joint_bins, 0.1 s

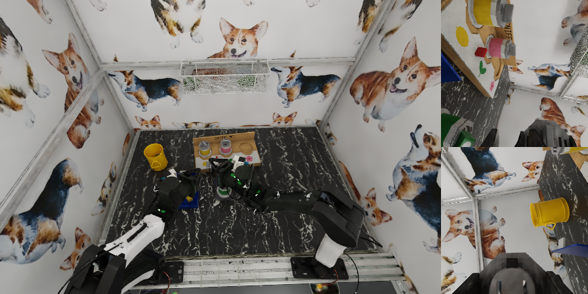R joints 55 100 55 39 7 97, 342 89 210, 71 69 -12, -17 0 -99, 54. L joints -24 64 23 28 8 -94, 329 147 176, 84 -48 -24, 26 -4 97, 27. Camera -119 58 878, 64 -1 -77, -3 -100 -1

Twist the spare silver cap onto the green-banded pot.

128 128 128 128 128 128 118 128 128 128 128 128 128 75
